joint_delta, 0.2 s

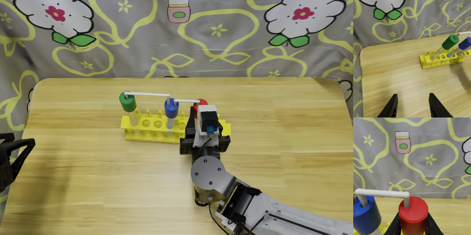R joints 47 72 17 46 52 8, 305 -98 180, 99 -9 -10, -9 -100 -2, 32. L joints 32 64 69 -69 44 42, 257 248 274, 64 -42 -64, -43 -89 15, 45. Camera 76 -9 712, 39 -6 -92, -15 -99 0

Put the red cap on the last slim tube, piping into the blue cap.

R501504500505501500518 L500500500500500500501
